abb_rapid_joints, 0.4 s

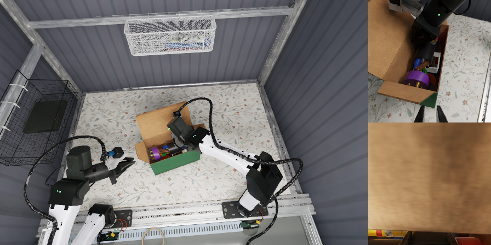R joints 46 94 74 -36 16 23, 328 -38 151, 57 18 -80, 30 -95 -1, 34. L joints -9 40 51 -52 45 32, 173 155 256, 41 -78 -47, -89 -46 -1, 12. Camera -87 -37 962, 51 -2 -86, -7 -100 -1
T_ROB_R: MoveAbsJ [45.9,94.2,74.2,-36.5,16.2,23.4], vmax, fine, tool0;
T_ROB_R: g_MoveTo 33.8;
T_ROB_L: MoveAbsJ [-9.4,40.4,50.6,-51.6,45.1,32.3], vmax, fine, tool0;
T_ROB_L: g_MoveTo 12.2;

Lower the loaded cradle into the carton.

T_ROB_R: MoveAbsJ [40.7,93.9,73.9,-32.7,3.4,5.4], vmax, fine, tool0;
T_ROB_R: g_MoveTo 0.0;
T_ROB_L: g_MoveTo 11.6;
